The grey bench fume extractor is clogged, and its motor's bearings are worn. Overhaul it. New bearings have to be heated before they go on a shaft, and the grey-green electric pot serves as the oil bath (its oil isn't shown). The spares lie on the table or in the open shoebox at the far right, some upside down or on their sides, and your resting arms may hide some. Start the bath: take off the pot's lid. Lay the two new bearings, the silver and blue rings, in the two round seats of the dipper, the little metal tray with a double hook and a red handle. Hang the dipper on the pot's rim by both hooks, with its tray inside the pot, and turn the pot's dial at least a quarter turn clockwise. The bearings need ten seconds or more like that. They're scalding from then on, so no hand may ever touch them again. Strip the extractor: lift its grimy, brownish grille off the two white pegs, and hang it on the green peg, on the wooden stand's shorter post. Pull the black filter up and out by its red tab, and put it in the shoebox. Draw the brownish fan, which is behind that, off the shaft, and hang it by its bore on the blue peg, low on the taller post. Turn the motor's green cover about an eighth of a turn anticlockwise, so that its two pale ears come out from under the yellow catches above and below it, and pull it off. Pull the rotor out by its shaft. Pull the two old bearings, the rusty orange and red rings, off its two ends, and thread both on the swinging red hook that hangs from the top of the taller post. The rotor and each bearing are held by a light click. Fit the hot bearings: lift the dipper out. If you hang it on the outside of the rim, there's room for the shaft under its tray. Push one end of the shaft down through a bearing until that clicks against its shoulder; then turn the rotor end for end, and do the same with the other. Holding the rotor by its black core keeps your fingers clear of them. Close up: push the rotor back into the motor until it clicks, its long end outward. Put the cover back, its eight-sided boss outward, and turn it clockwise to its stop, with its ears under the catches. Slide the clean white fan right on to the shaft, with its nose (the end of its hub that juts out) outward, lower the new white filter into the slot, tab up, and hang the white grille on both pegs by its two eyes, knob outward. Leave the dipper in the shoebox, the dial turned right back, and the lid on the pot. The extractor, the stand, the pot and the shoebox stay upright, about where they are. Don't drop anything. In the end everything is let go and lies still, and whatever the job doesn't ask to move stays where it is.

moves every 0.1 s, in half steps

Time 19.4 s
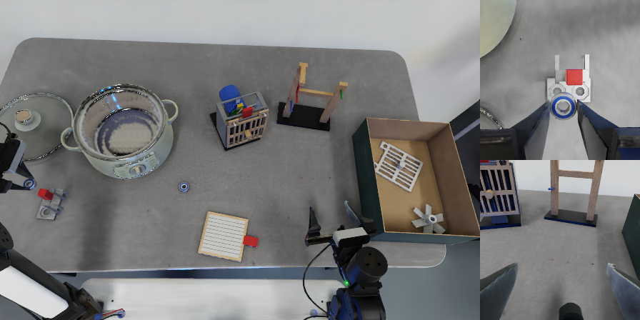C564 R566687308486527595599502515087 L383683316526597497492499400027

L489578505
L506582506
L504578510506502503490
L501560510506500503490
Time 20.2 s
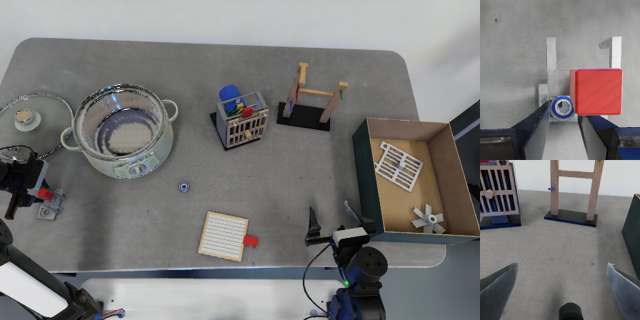C564 R566687308486527595599502515087 L383705316525597497491499400027

L500506506
L500500506
L501498504
L501498504
hold
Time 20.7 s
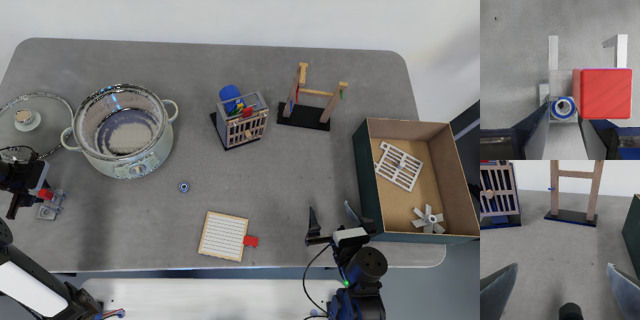C564 R566687308486527595599502515087 L383706317525597498491500400027

hold
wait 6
L496504504
L494506508
L493510513
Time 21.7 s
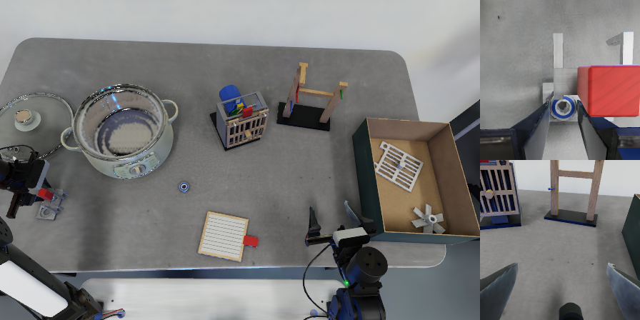C564 R566687308486527595599502515087 L383706318525597498491501400027

L494508508
L496510507
L496514504
L497514503
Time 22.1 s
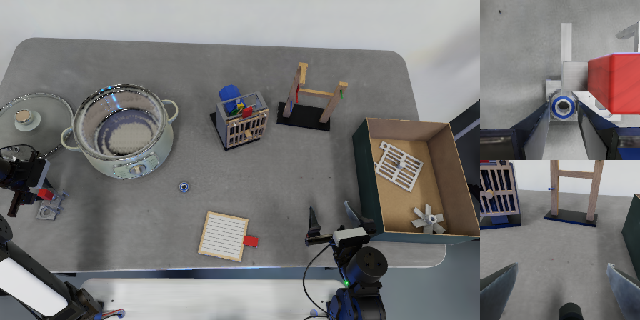C564 R566687308486527595599502515087 L382708319525597499491501400027

L499508501
L500504500
L500504500
L500504500
L500504500
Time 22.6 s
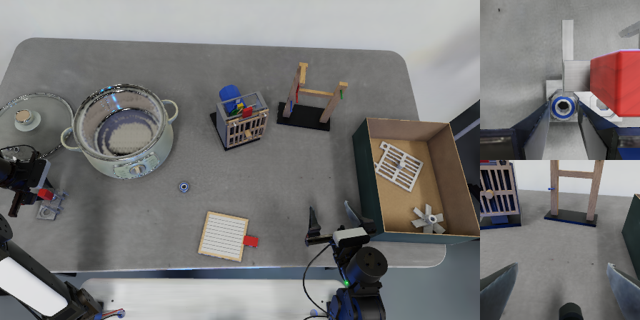C564 R566687308486527595599502515087 L382708319525597499491501400027

hold
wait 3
L500502500
hold
L500502500499500501514
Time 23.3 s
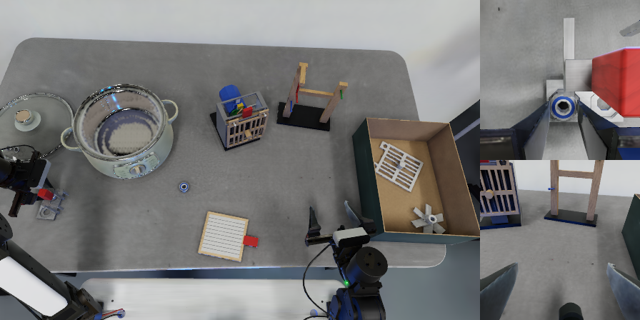C564 R566687308486527595599502515087 L382709319525597499491501400027

L501502499499500501510
L500502497500500500508
hold
hold
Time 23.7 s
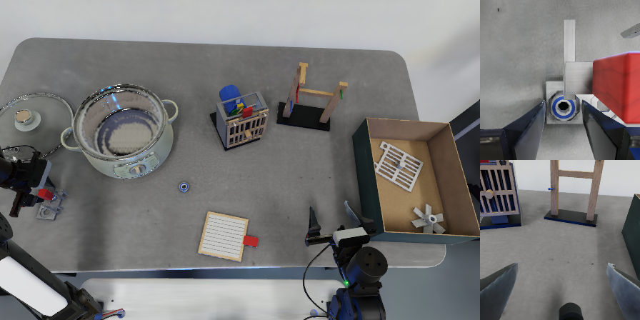C564 R566687308486527595599502515087 L383709319525597498491501400036

hold
L496476499
L492452500
L492430483500500500513
L496422465497502500513
